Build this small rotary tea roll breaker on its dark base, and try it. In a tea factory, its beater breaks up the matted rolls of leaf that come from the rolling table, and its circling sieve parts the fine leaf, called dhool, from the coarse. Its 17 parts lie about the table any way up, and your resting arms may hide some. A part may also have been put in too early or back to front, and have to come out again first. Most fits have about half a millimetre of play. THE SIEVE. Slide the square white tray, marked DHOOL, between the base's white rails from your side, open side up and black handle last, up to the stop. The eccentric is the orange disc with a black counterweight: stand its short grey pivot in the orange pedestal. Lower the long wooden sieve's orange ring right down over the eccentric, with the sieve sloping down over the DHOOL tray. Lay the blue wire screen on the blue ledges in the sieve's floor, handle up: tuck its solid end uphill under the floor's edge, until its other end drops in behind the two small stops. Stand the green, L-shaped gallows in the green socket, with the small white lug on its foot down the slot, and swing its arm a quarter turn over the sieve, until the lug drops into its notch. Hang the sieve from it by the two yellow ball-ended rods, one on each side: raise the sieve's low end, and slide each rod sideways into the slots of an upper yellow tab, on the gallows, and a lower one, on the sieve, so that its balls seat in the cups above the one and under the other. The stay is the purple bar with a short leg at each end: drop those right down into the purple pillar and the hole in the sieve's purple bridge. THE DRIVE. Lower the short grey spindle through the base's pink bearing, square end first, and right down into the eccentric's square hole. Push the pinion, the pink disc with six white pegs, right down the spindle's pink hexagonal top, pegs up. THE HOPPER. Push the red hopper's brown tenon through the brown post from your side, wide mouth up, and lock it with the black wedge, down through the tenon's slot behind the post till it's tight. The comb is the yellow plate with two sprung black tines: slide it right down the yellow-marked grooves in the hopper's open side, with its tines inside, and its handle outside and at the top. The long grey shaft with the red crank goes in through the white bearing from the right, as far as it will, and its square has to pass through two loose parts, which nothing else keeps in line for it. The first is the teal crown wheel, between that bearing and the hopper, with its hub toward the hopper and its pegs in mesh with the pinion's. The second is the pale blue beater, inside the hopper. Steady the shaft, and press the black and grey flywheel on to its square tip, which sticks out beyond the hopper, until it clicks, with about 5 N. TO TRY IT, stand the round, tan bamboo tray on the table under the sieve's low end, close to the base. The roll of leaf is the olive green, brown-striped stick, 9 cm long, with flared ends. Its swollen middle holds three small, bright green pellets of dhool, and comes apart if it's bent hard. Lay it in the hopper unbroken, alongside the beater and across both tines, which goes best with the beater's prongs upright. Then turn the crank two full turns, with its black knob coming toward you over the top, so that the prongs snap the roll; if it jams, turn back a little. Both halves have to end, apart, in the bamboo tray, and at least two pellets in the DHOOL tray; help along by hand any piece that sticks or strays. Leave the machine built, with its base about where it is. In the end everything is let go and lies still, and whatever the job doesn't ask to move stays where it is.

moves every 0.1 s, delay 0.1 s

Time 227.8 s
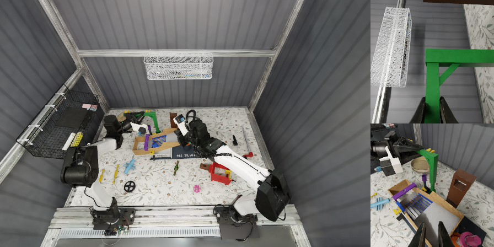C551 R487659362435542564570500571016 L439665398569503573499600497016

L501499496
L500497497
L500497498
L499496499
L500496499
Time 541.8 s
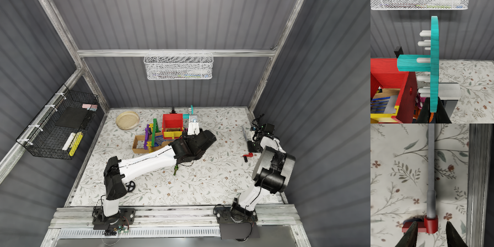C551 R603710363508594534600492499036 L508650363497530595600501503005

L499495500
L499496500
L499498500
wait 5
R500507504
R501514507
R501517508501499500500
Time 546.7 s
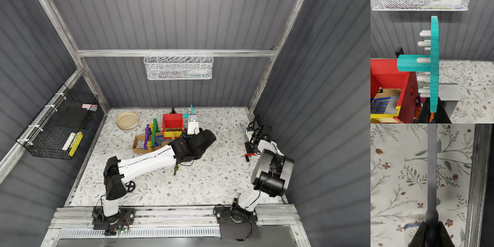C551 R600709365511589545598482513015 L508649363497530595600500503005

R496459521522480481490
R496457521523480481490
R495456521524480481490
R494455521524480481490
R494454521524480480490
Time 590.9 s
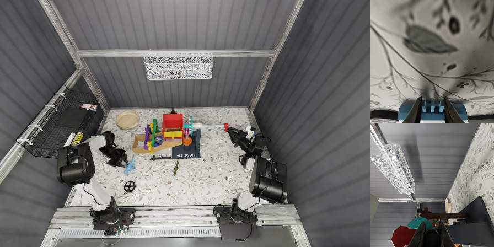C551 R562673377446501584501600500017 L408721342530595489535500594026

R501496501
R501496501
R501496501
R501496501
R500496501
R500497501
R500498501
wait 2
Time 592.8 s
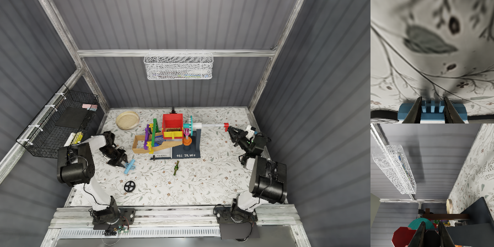C551 R562672377447499585500600500016 L408721342530595489535500594026

L504463491504503502490
L507455481507505505490
L515454464510509508490
L521460452510512511490
L526465448510513512490
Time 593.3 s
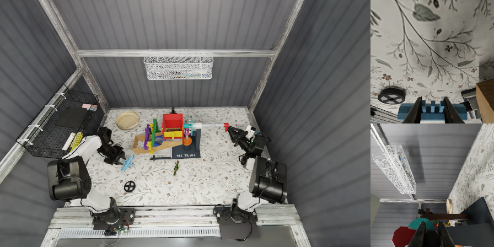C551 R562672377447499585500600500016 L410705339525597500540489591026

L526466453510512513490
L527464461511511514490
L527463466511509514490
L527463474511507515490
L526460483512505514490
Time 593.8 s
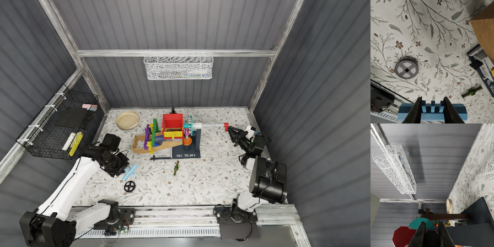C551 R562672377447499585500600500016 L426686320511598518564479574026

L527456494514503514490
L527456499516502514490
L530454508517502515490
L532454514519502516490
L534454524520502517490
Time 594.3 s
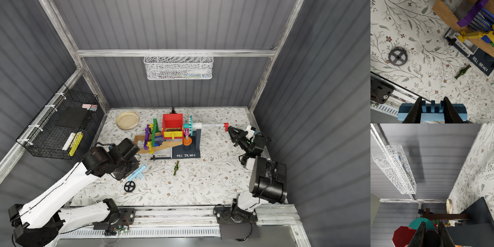C551 R562672377447499585500600500016 L443666317503593535579476557026

L535454529522504517490
L535455537522505517490
L535457542523507517490
L530465543521507516490
L525472541519508516490
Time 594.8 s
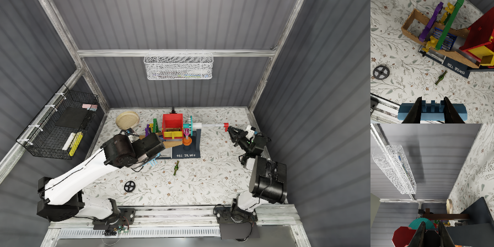C551 R562672377447499585500600500016 L460648329495582557587475543026

L523476539517509516490
L517483530513507513490
L519484532513508512490
L521485536513508512490
L523484537513508510490
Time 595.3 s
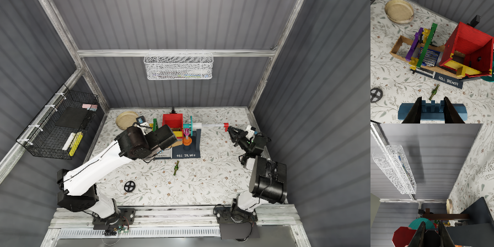C551 R562672377447499585500600500016 L466642337491573567593481533026

L523487539513507510490
L521488538513507509490
L520488538513507509490
L520488538513506508490
L520490537513506507490
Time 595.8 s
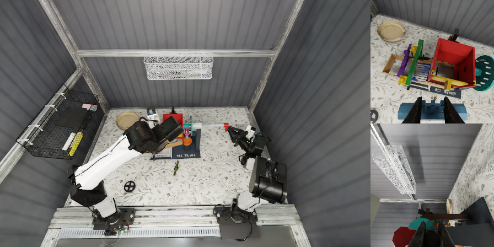C551 R562672377447499585500600500016 L472638348491565575597488522026

L519491535513505507490
L518492534512505506490
L517495534511504506490
L517498533510504507490
L516500532510504507490
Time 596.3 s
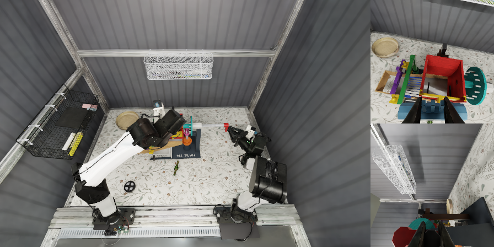C551 R562672377447499585500600500016 L477634358494556582599491514026

L516501531510504507490
L515501532510504506490
L515499533510503505490
L515499533511503505490
L515502533511504505490
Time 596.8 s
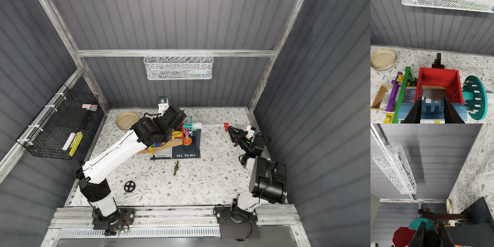C551 R562672377447499585500600500016 L479634365495551586600496508026

L514505531510504505490
L512503525509503504490
L511501519508502501490
L510503514506501500490
L508507511505500499490
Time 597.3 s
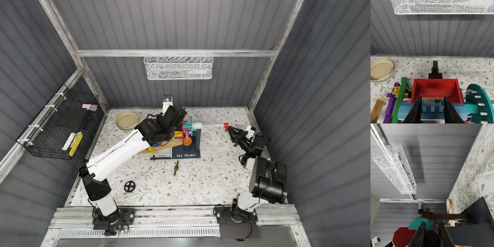C551 R562672377447499585500600500016 L481637372496545589600502503026

L507506510505499498490
L506507509505499498490
L505504509505499498490
L504501508505499498490
L503496507506499497490
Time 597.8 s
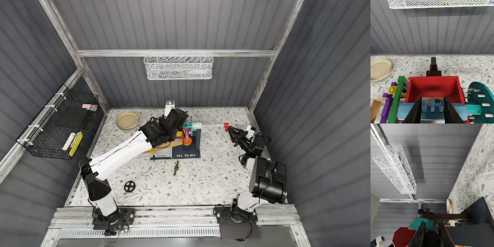C551 R562672377447499585500600500016 L483642372496546589600504502026

L502494507506499497490
L502493506505499497490
L501490506505499497490
L501490506506499497490
L501491505505499497490
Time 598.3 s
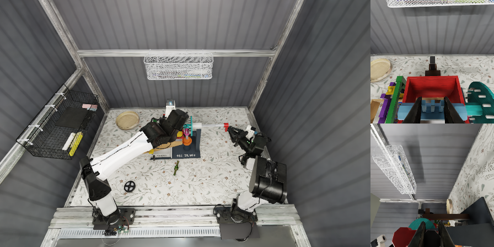C551 R562672377447499585500600500016 L483643373497545589600503502026

L500493504504499498490
L500493502503499499490
L499496501
L499498500
hold
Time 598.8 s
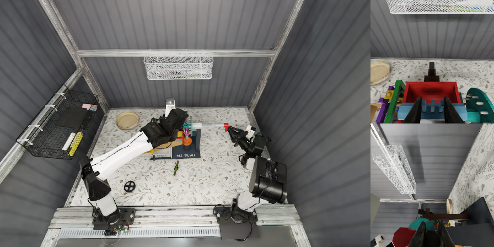C551 R562672377447499585500600500016 L483641374496541591600501503026

hold
hold
L500503500
L500502500
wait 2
L500503499500500500490
L500504499502500499490
L500504498503500499490
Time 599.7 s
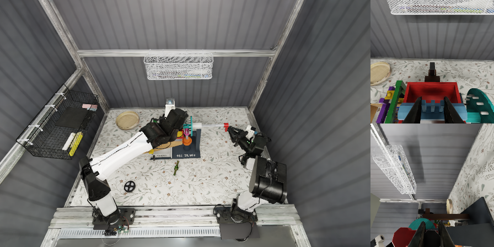C551 R562672377447499585500600500016 L483642374496541591600502503026

L500501498505500498490
L502497499505500497490
L502497500504500497490
L503497501503500498490
L503498501
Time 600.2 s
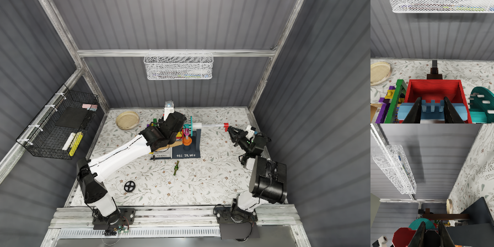C551 R562672377447499585500600500016 L482644374496538592600501504026

L503497500
L503497500
L502497500
L502498499
L502499499
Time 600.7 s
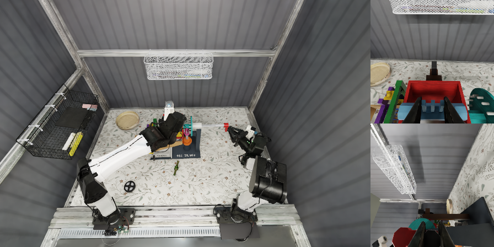C551 R562672377447499585500600500016 L482643374496537593600500504026

L502499499
hold
hold
hold
L500502500
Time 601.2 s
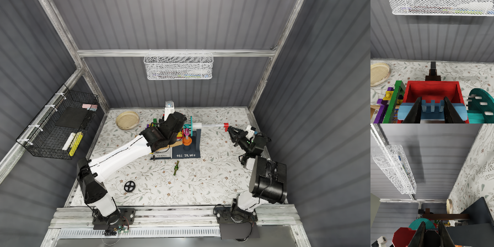C551 R562672377447499585500600500016 L483643374496537593600500504026

L500503500
L500505500
L500506500
L500506500
L500506500
L500505500
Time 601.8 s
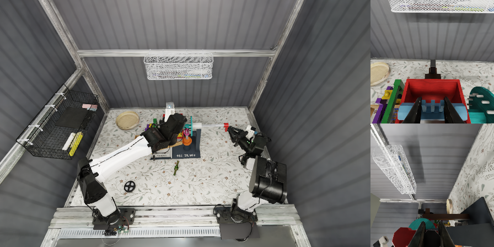C551 R562672377447499585500600500016 L483645374496537593600501504026

L499504500
L499502500
hold
hold
hold
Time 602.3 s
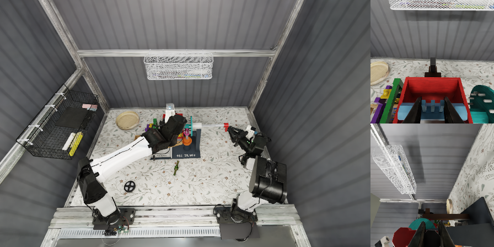C551 R562672377447499585500600500016 L483647374496537593600500504026

L499503500
L500507500
L500509500
L500511500
L500510500
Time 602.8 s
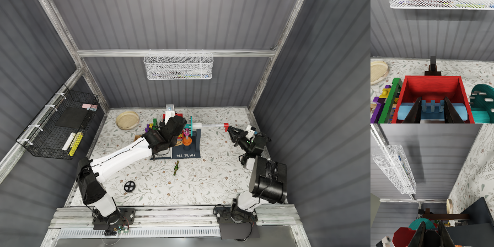C551 R562672377447499585500600500016 L483649374497537593600500504026

L500510500
L499509500
L500509500
L499505501
L499506501
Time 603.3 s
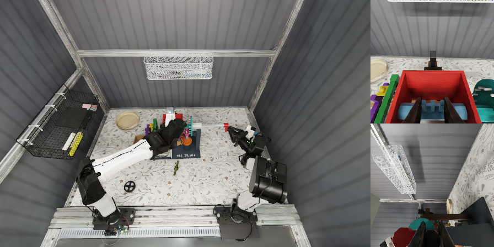C551 R562672377447499585500600500016 L483652374497537593600500504026

L499507501
L499506501
L500506501
L500507501
L499506501
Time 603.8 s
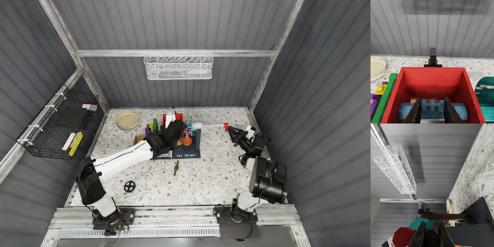C551 R562672377447499585500600500016 L483655374497537593600500504026

L499504501
L500502501
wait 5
L499503501
R500500501 L499504501
L500504500
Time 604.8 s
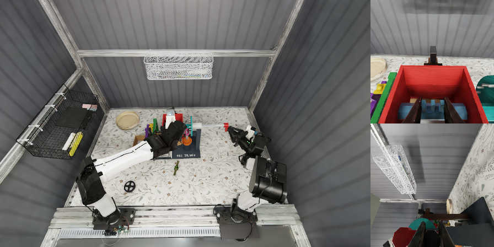C551 R562672377447499585500600500016 L483655374497537593600500504026

L500503500
L500502500
L499502501
L499502501
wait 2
R498500501
R496500500
R495500500
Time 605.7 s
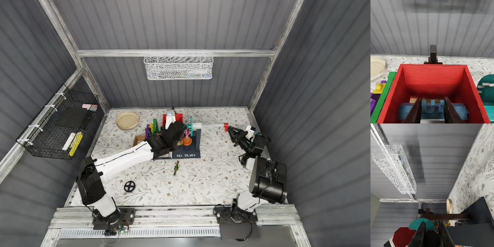C551 R561672377446499584500600500016 L483656374497537593600500504026

R496500500
R497500499
R497500499
R496500498
R496500498
